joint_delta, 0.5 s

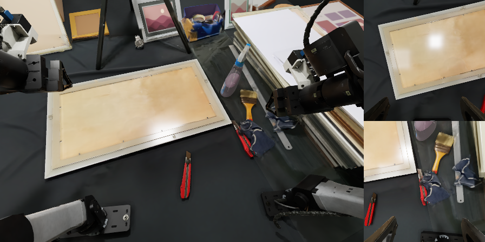R joints 28 66 78 -79 11 22, 221 -230 250, 42 1 -91, 6 -100 1, 82. L joints 12 77 97 -84 7 11, 278 353 304, 45 -1 -89, 0 -100 2, 93. Camera -17 80 624, 49 -8 -87, -9 -100 4

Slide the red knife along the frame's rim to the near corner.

R743536450509609805493
